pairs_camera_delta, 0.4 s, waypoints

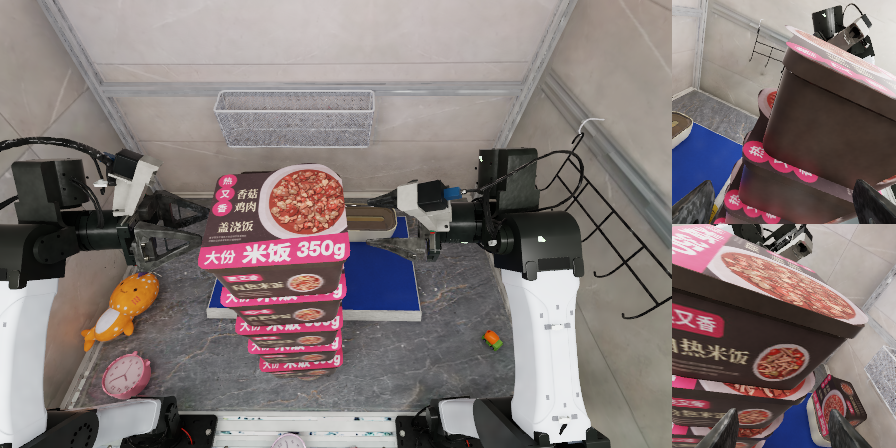R 57 -3 478, -98 0 19, 6 -95 31, 58. L -206 3 488, 98 -5 22, 21 45 -86, 88. Camera 875, 0 -64 -77

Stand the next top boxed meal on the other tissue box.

R: position x=-5 y=+9 z=-13 rotation rx=-1.3 ry=-2.9 rz=-1.5 grip=-1 | L: position x=+8 y=+17 z=-31 rotation rx=-0.5 ry=+3.4 rz=+2.2 grip=-1
